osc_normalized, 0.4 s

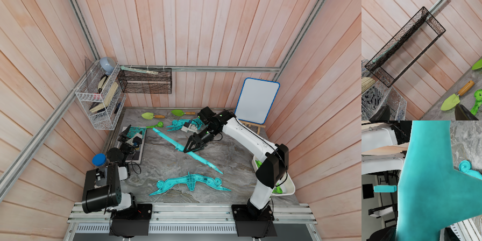R 207 31 274, -44 75 -50, 40 -33 -85, 45. L 354 312 238, 94 -30 19, -8 -71 -70, 66. Camera -128 67 886, 65 -1 -76, 0 -100 1

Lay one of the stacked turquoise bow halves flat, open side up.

[0.099, 0.104, -0.048, 0.076, 0.384, -0.250, 1.00, -0.135, -0.309, -0.014, 0.273, -0.120, -0.315, -0.43]
